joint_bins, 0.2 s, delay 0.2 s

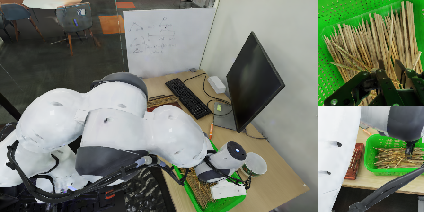R joints -33 44 15 -107 -21 148 -85, 594 -195 71, -1 -1 -100, -98 19 0, 24. Camera 249 -327 875, 25 62 -74, 95 -31 6

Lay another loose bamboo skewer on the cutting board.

128 128 128 127 128 129 130 0
